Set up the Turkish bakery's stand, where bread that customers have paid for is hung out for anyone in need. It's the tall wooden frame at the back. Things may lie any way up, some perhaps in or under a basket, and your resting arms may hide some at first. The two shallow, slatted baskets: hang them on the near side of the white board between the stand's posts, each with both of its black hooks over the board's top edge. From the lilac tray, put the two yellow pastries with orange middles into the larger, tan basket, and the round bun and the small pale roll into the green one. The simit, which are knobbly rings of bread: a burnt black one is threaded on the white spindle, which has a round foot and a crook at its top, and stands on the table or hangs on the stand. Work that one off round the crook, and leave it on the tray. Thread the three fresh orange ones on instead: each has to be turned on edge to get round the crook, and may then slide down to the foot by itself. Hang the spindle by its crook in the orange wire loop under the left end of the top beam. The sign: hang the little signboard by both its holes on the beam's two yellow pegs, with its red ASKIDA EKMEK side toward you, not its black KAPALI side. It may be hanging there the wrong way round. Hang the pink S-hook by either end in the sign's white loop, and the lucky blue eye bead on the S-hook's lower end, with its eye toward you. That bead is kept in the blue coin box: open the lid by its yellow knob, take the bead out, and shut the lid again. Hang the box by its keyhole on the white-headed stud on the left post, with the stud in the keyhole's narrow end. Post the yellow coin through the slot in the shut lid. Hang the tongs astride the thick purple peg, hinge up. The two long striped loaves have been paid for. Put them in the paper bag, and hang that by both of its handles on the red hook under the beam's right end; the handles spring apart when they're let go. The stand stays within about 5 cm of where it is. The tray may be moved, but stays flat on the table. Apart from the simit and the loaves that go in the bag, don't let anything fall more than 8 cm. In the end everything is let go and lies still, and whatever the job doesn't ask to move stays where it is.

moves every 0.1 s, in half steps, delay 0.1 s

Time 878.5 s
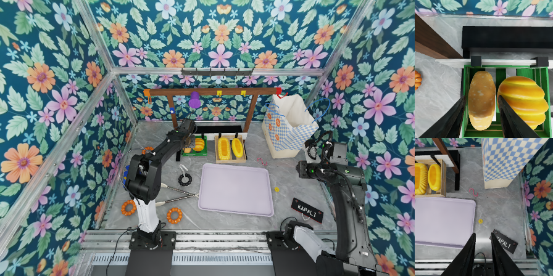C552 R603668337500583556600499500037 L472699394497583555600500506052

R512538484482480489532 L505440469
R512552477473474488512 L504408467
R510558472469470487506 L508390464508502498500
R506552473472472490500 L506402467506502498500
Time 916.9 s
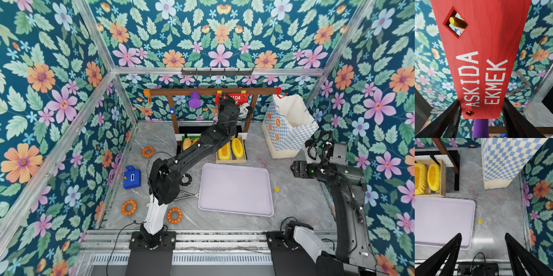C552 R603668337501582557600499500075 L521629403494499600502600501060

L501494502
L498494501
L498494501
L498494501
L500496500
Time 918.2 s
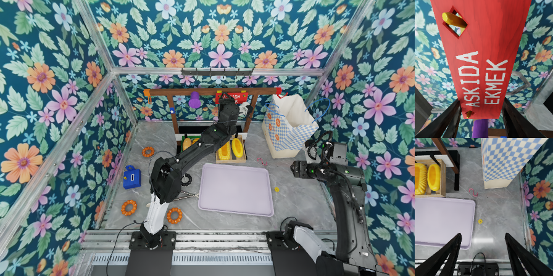C552 R603668337501582557600499500075 L521629406493498600502600502060

L501500516
L500500515
L501500510
L500500506
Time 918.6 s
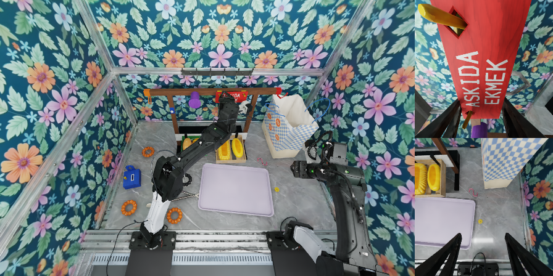C552 R603668337501582557600499500075 L522630408493497600502600503060

hold
hold
hold
L498500501499500503514
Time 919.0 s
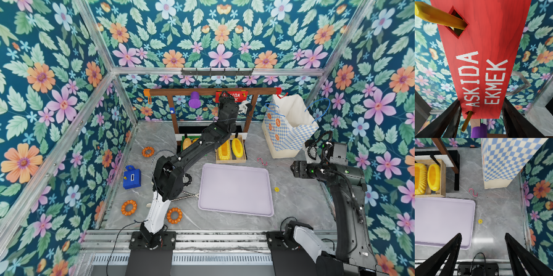C552 R603668337501582557600499500075 L522630409493497600502600503060

L498500501499500503514
L498502501499500503510
hold
hold
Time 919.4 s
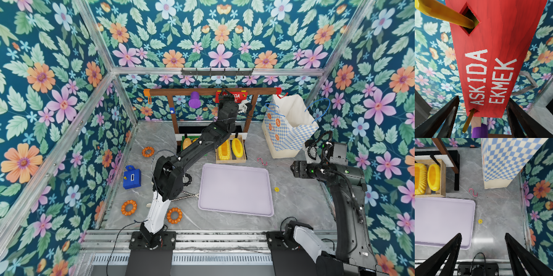C552 R603668337501582557600499500075 L521629409493497600503600503073

hold
R481508521494500500460 L504504474
R463516543486498502460 L505504448
R452520559482500502464 L505504429498500501500
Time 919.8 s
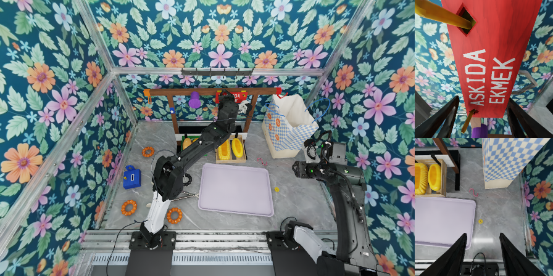C552 R601668338499583556600499502047 L522631409494498600501600502073

R456528566480506502484 L501484411
R459528563481510500492 L500480406
R462518558483510499500 L491478413505496494500
R462518560483510499500 L483474440506494492500
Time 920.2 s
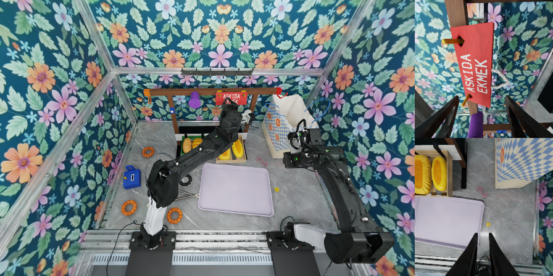C552 R592673349495589544600502506021 L525634398497501600498600499073

R465530561481510500500 L480472464506494492500
R466538553477508499500 L479476481506494492500
R477550547476506497500 L483482485505494494500
R485558545475506495500 L483484486505496494500
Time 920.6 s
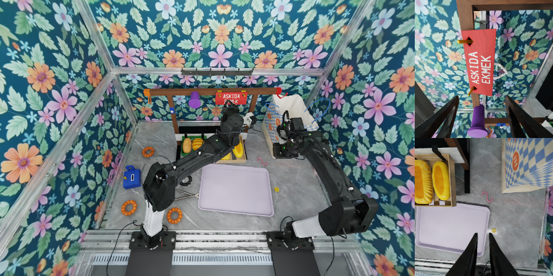C552 R585677361495593536600504505021 L525632393497500600499600500073

R492564536473504494500 L483484486505496494500
R500572534473502494500 L486484488503496495500
R507576529473502494500 L489482491503498495500
R514576523475502493500 L494488495
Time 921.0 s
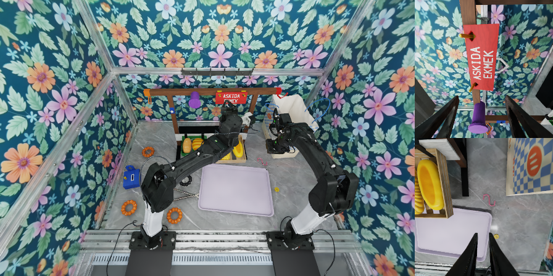C552 R583687369496597525600503504021 L523631392495499600500600501074

R517578526475500493500
R518576530477498493500 L503504501
R519572528477498495500 L504506501
R517552514482498495500 L504506501
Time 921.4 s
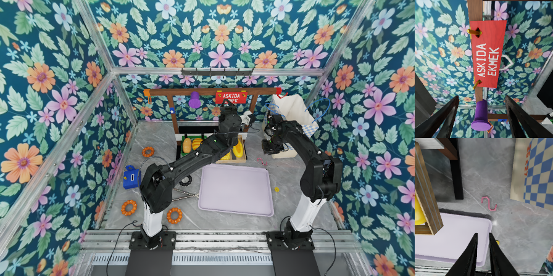C552 R583699376497599515600502504021 L522629392494498600501600502074

R516544505484498495500 L504506501
R516536503484498495500 L504506501
R514538504484500495500 L504506501
R516540497481500493500 L503506501
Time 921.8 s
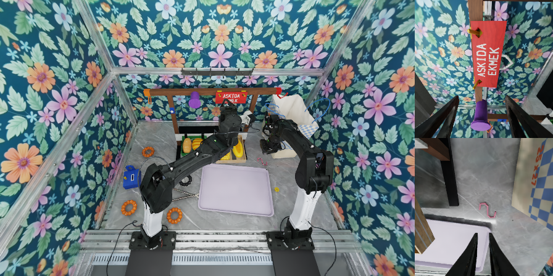C552 R584705381498599511600502505021 L522629392494498600502600502074

R515536487481500493500 L504506501
R516530484482500495500 L503506501
R515526483482500495500 L503506501
R517526482481500493500 L503506501
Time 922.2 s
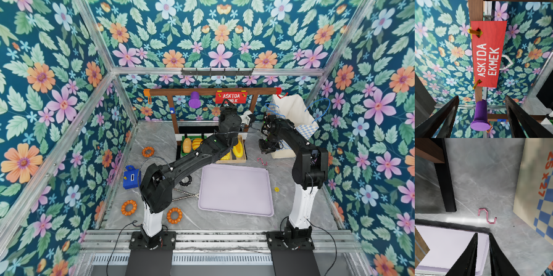C552 R584709383498600508600502505021 L522629392494498600502600502074

R514528479481500493500 L503506501
R516528476481500493500 L503506501
R514522472481500493500 L503506501
R514516472484500495500 L503506501
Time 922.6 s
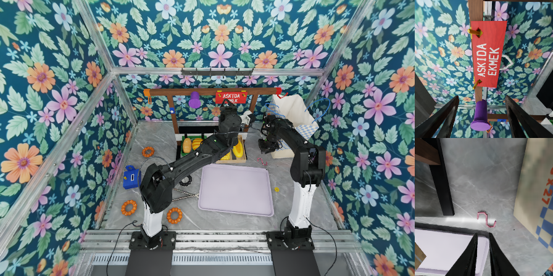C552 R585711385498600507600501505021 L522629391494498600502600502074

R514512471484500495500 L503506501
R515512468484500495500 L501504502
R513512469484500495500 L501504502
R514512471484500495500 L501504502
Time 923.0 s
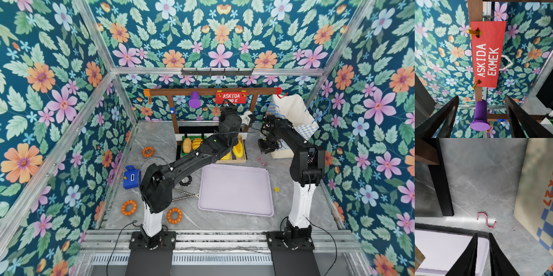C552 R585712385498600506600501505021 L522630391494498600502600502074

R512512473486500494500
R509510481491500497500
R507504487495500497500
R502502493
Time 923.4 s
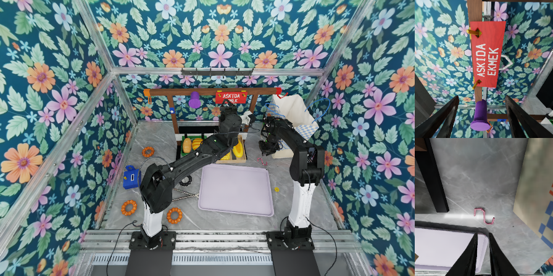C552 R586713382500600501600500505021 L522630391494498600502600502074

R501502496
R499502496
hold
hold
hold
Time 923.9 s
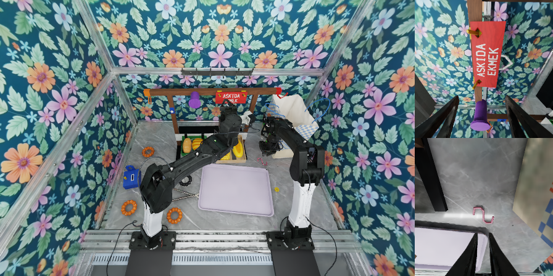C552 R587713382501600500600499505021 L522630391494498600502600502074

hold
hold
hold
R499498503
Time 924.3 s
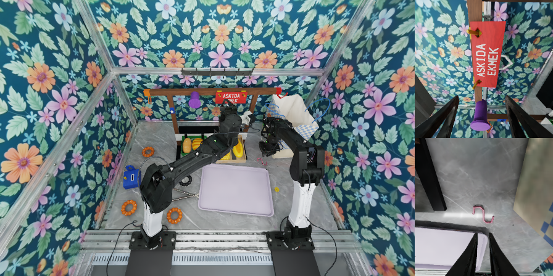C552 R587713381501600499600499505021 L522630391494498600502600502074

R499498503
R499522504
R499542504
R499552504
R499548509
